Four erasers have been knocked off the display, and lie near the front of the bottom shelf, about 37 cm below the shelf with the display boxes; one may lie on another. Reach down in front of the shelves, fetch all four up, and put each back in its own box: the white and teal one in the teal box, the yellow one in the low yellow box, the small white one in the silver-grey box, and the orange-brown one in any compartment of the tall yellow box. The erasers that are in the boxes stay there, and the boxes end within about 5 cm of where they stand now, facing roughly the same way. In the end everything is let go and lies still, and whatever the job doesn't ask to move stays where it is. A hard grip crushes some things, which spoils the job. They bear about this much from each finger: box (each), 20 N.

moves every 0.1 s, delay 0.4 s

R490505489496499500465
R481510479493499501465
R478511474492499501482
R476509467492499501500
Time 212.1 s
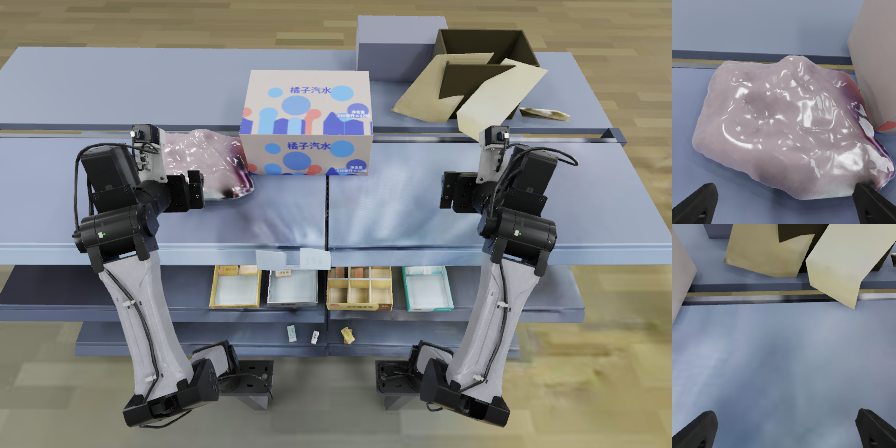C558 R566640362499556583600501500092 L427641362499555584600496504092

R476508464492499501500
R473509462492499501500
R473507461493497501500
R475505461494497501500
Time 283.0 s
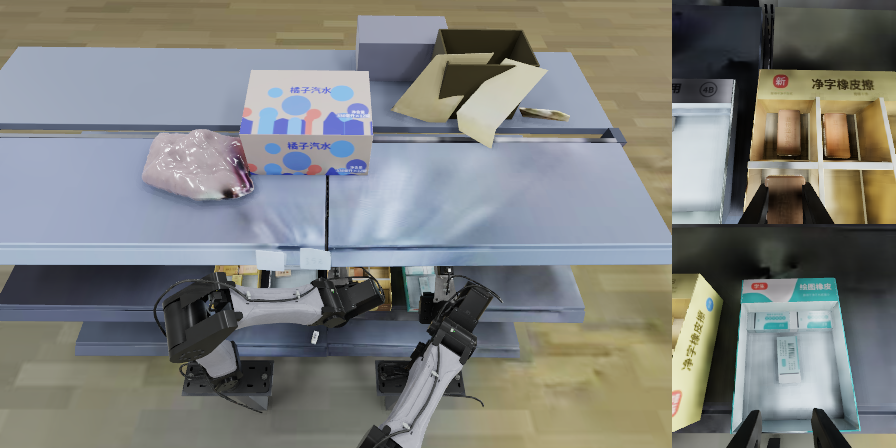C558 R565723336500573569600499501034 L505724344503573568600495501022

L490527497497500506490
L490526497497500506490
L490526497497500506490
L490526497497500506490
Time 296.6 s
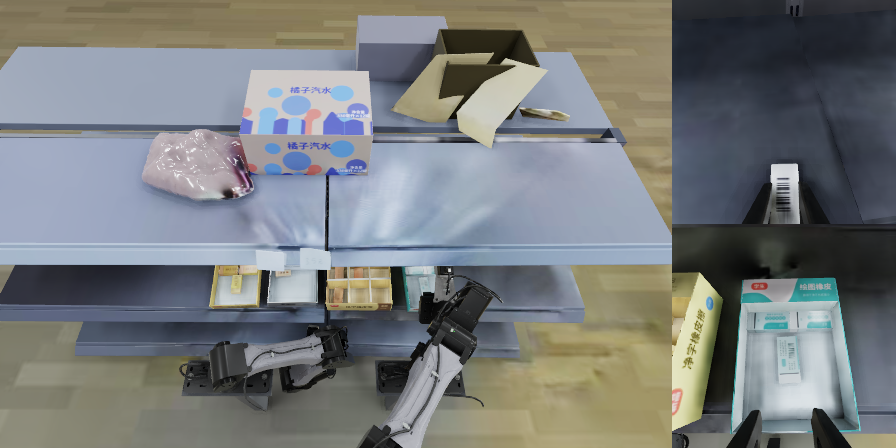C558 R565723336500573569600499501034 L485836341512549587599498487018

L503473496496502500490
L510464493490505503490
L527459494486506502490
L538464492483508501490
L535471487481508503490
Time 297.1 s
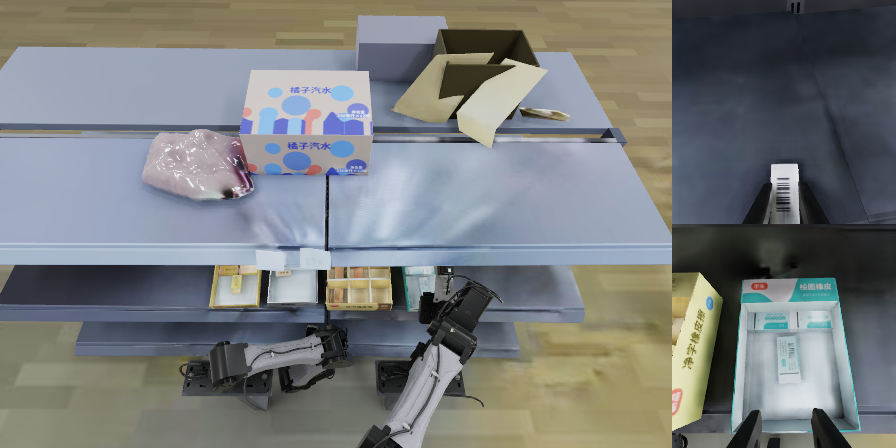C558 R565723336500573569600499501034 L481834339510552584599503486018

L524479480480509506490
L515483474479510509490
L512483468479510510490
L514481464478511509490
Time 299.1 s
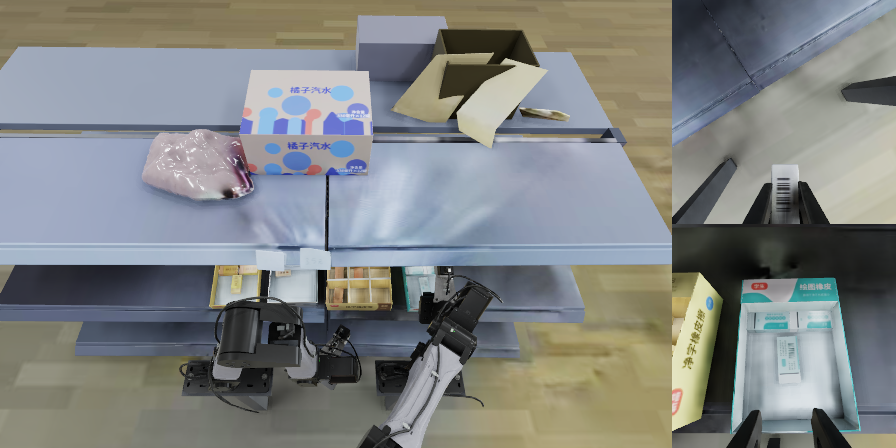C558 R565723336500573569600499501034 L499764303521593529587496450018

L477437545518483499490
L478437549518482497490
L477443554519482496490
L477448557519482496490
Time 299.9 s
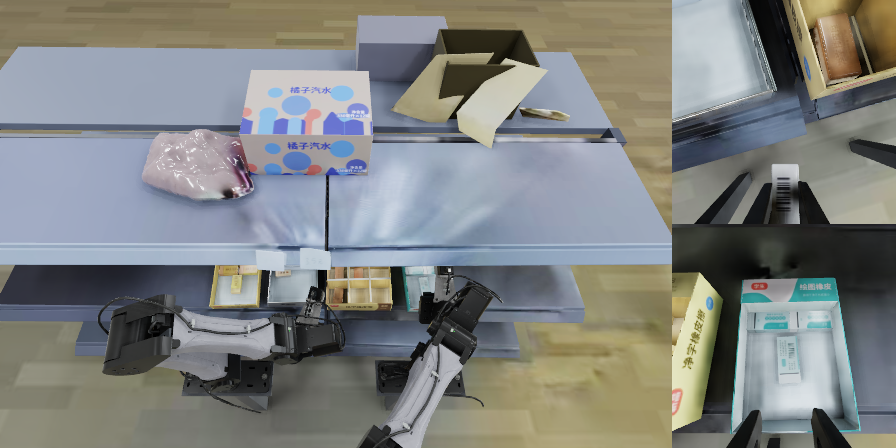C558 R565723336500573569600499501034 L486734323513583554598499478018

L497479530513494496490
L498482527512495496490
L496484526512494496490
L495486523511495496490
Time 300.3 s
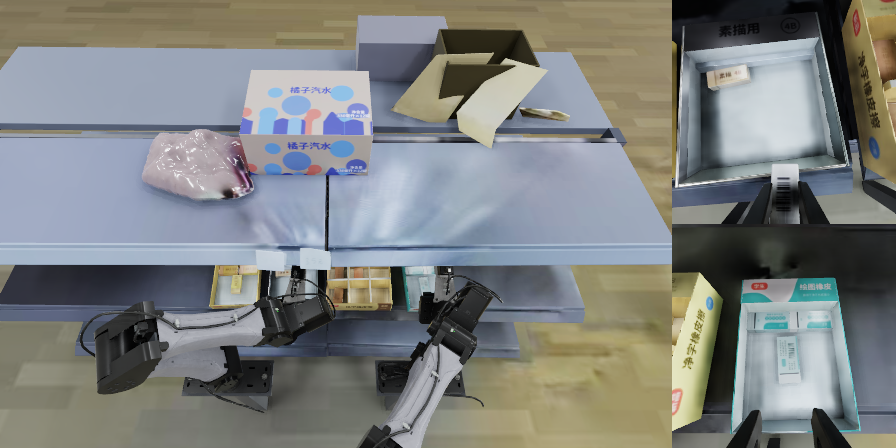C558 R565723336500573569600499501034 L479730333503579561600502492018

L496487521510495497490
L498486520510495497490
L499485519510496496490
L498487519509496497490
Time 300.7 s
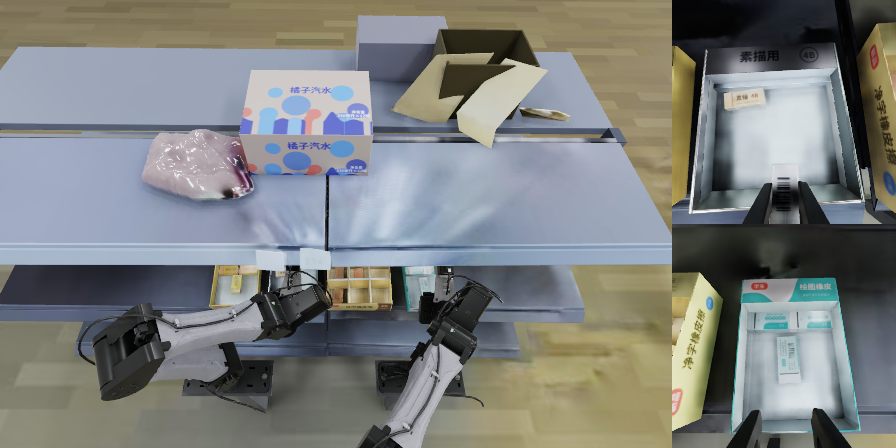C558 R565723336500573569600499501034 L476730339501576565600501498018

L496488518509495498490
L498488516509496498490
L500488513508497498490
L500488512507498499490
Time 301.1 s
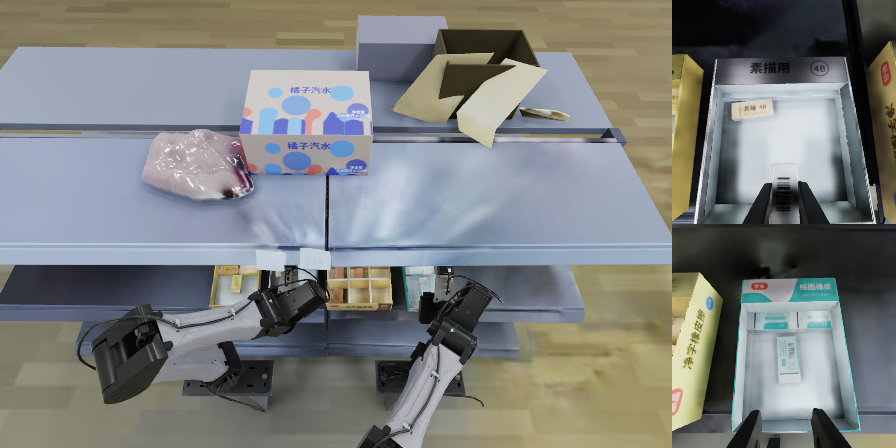C558 R565723336500573569600499501034 L475730342499574567600500501018

L501488511507498499490
L501488511507498499490
L501488511507498498490
L501489509506498499490
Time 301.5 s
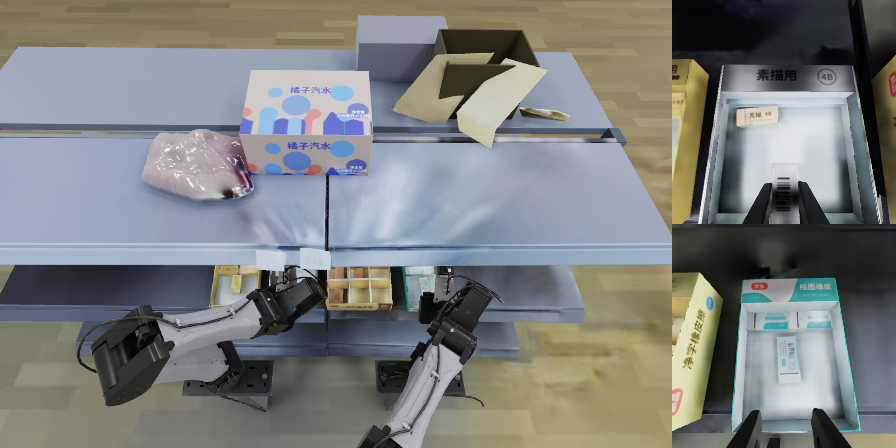C558 R565723336500573569600499501034 L474730343499573568600499503018

L501491507505499499490
L501493504503499499490
L502495502
L502496501
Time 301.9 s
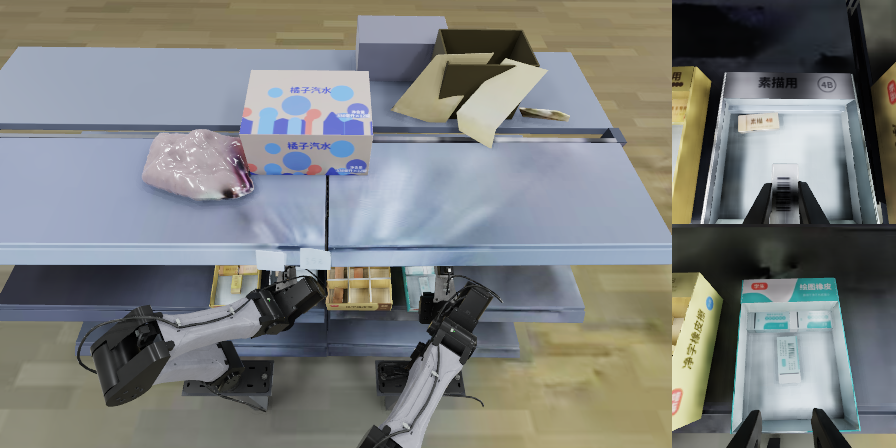C558 R565723336500573569600499501034 L474729345498571570600499504018

L502497501
L502497500
L502497500
L502497500
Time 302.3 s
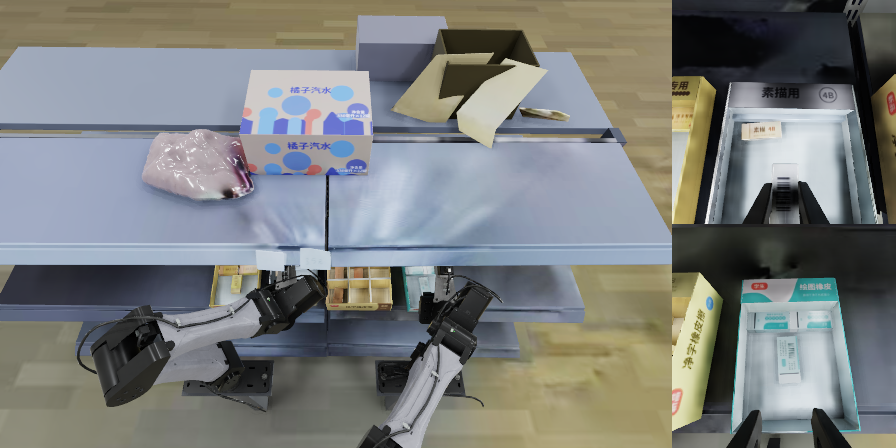C558 R565723336500573569600499501034 L474728346497569572600500504018

L502498500
L502498500
L502499500
L502499500
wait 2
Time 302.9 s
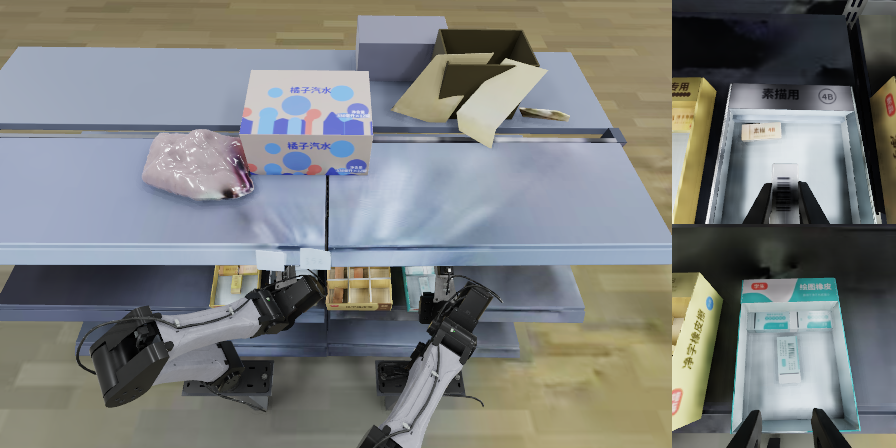C558 R565723336500573569600499501034 L474727346497569572600499504018

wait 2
L500510505494501500490
L501519511489501500490
L503527512486502500490
L508530508485505499490
L511527503488507498490
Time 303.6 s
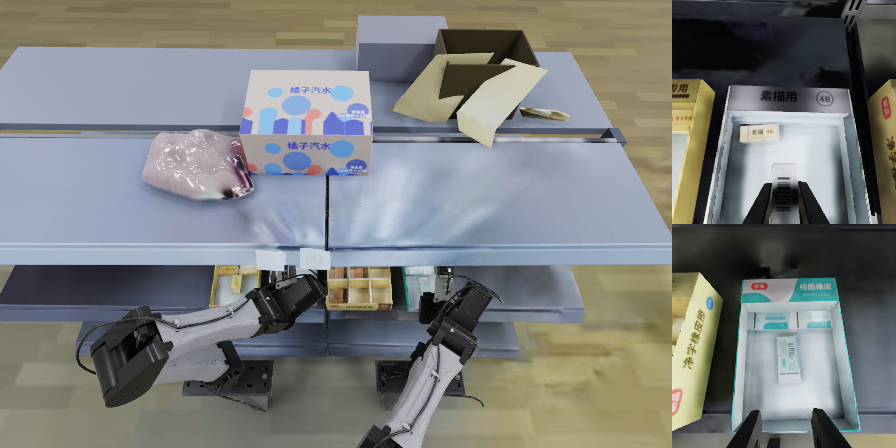C558 R565723336500573569600499501034 L474727346498569573600498505018

L511523501491506497490
L511516500494506497490
L508511499496505498490
L506508499497504498514
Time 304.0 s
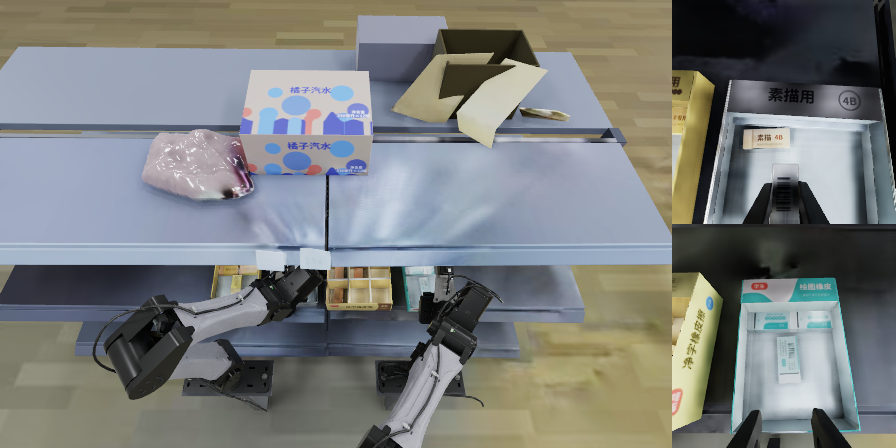C558 R565723336500573569600499501034 L472734350494577563600501508018

L504508498497503499511
L503508498497503500509
L502508497497503500500
L501507497497503500500
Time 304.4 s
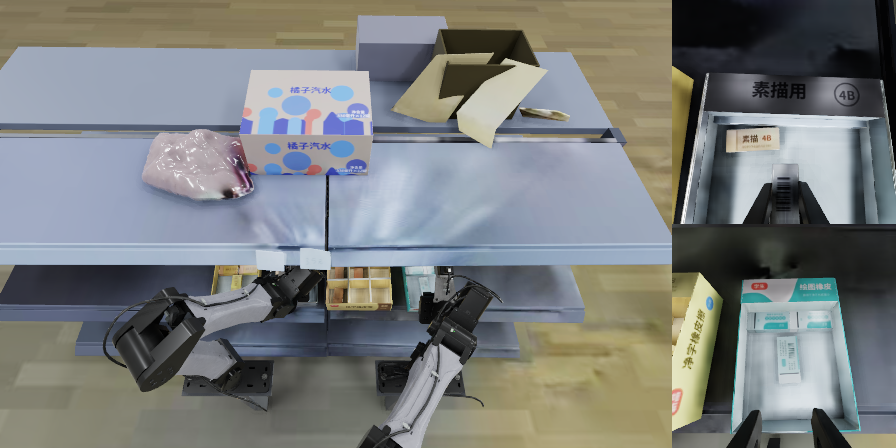C558 R565723336500573569600499501034 L474736350497579562600499506018

L500506498
L493489496505497503500
L486472493513493505500
L480462481517492506500
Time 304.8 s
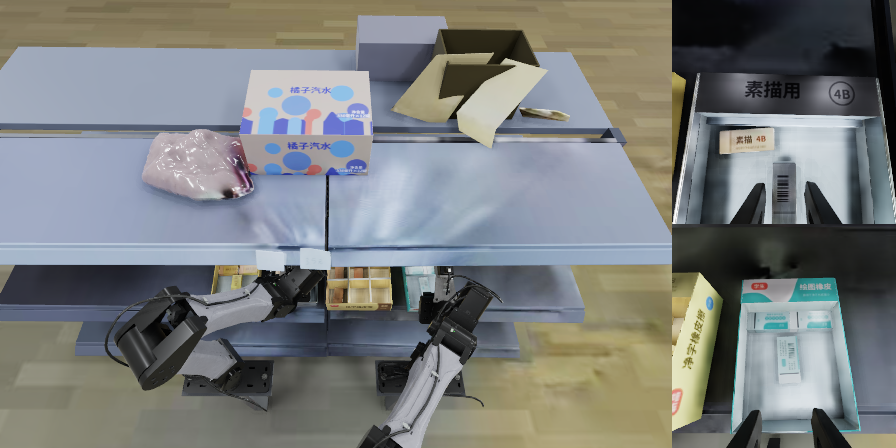C558 R565723336500573569600499501034 L475737351499580561600498504028

L475457469519491507500
L478463462513493506500
L481470460507495506500
L485472465502496504500
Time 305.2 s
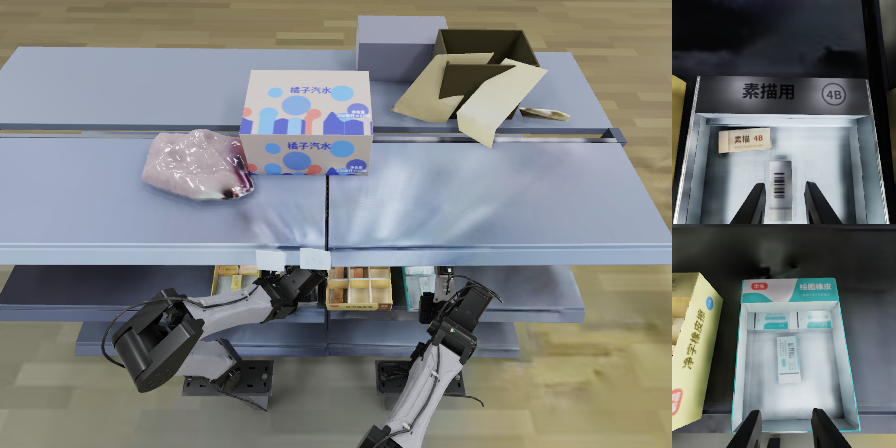C558 R565723336500573569600499501034 L476733350500577564600497504028

L490468469500496502500
L486475482501495502500
L482485491502494504500
L478492499503494505500
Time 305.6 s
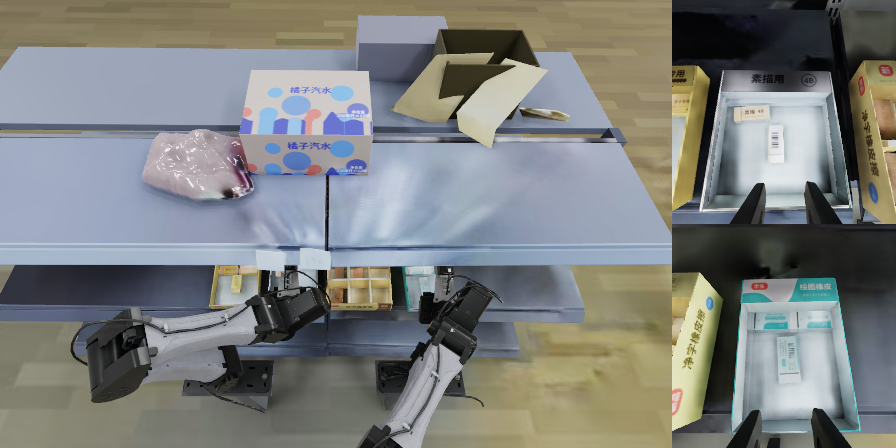C558 R565723336500573569600499501034 L478722336502570571600497500028

L482492501504495504500
L486490502505496503500
L487490502505497503500
L490491502504498503500
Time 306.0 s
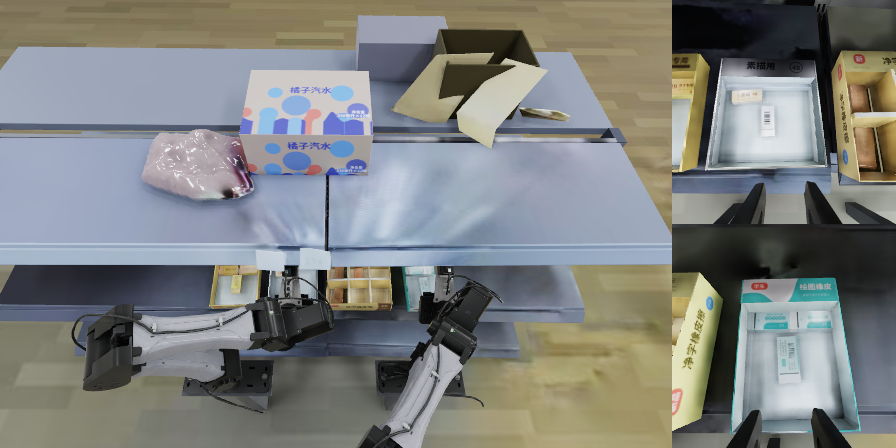C558 R565723336500573569600499501034 L478718331502572569600495502028

L493493501503499502500
L496496501
L498498500
hold
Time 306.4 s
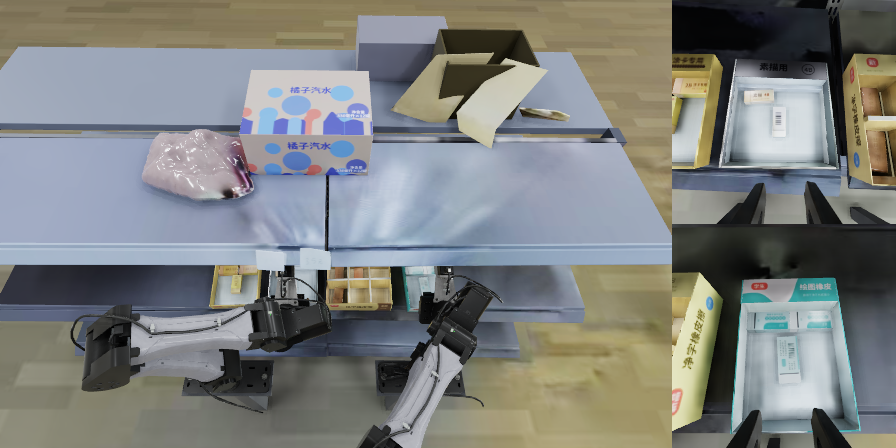C558 R565723336500573569600499501034 L476717332500571571600496504028

hold
hold
hold
hold
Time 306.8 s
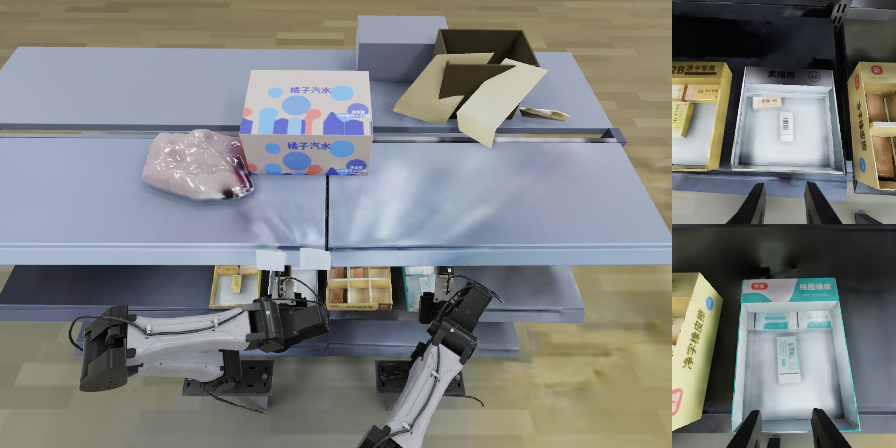C558 R565723336500573569600499501034 L474716332498569572600498505028

hold
hold
hold
hold
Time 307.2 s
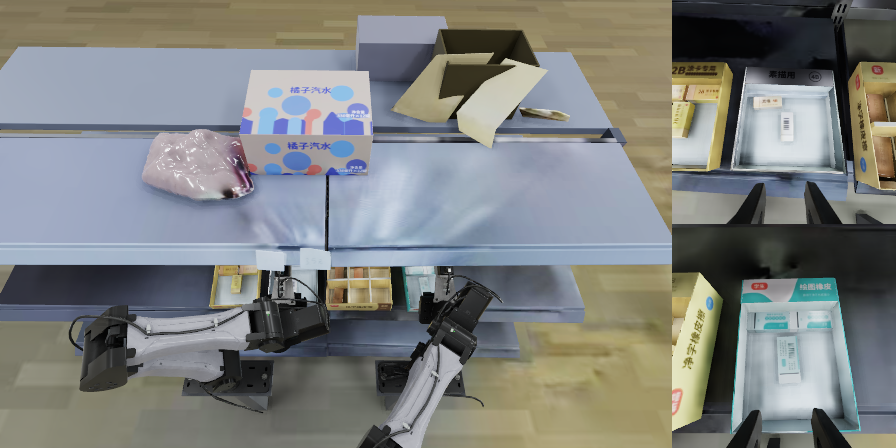C558 R565723336500573569600499501034 L474716332498569572600498505028

hold
hold
hold
hold
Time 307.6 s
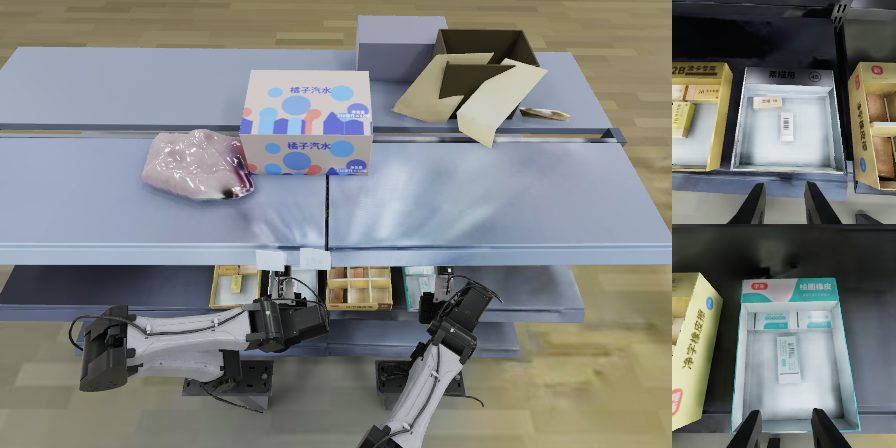C558 R565723336500573569600499501034 L474715332498569573600498505028

hold
hold
hold
hold
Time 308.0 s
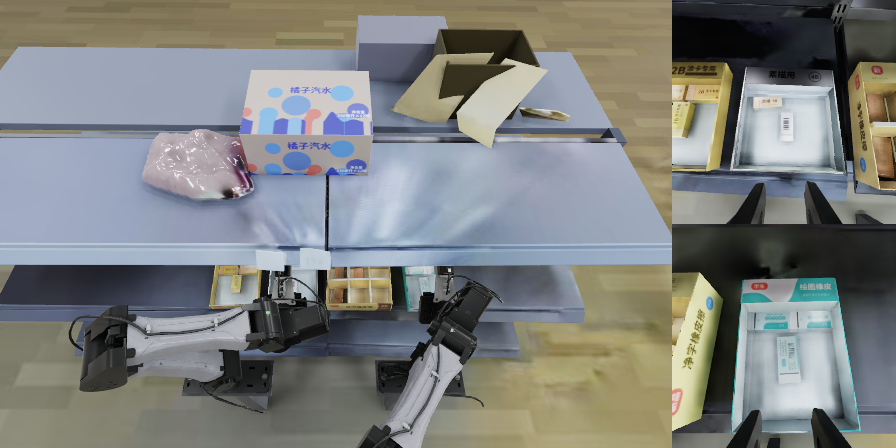C558 R565723336500573569600499501034 L474715332498569573600498505028

done
